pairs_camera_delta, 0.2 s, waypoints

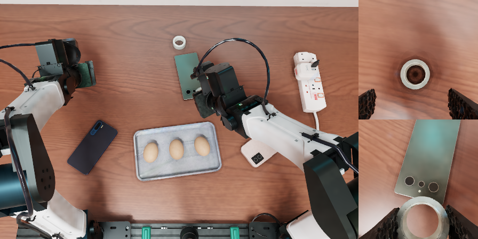R 69 -74 779, -31 -25 92, 87 -46 17, 43. L -306 -142 800, -11 -32 94, 99 -14 7, 69. Camera 785, 1 -32 -95

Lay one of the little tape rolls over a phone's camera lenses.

R: position x=-2 y=-6 z=-3 rotation rx=+0.7 ry=-0.1 rz=+0.6 grip=-6 | L: position x=-1 y=-10 z=+0 rotation rx=+0.7 ry=-0.2 rz=-0.4 grip=-1
